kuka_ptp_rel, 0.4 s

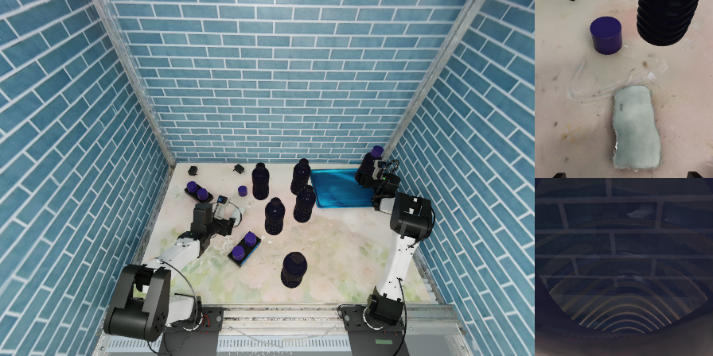R joints -19 136 80 46 -22 -4, 610 -451 81, 98 5 -18, 5 -100 0, 74. L joints -8 75 30 6 11 9, 344 223 90, 72 -30 -62, -38 -92 0, 72. Camera -115 70 882, 65 -2 -76, -1 -100 2

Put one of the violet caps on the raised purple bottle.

R: PTP_REL {A1 -0.20, A2 -0.56, A3 -0.46, A4 -0.25, A5 -0.23, A6 -0.24}
R: GRIP(93.9)
L: GRIP(72.2)
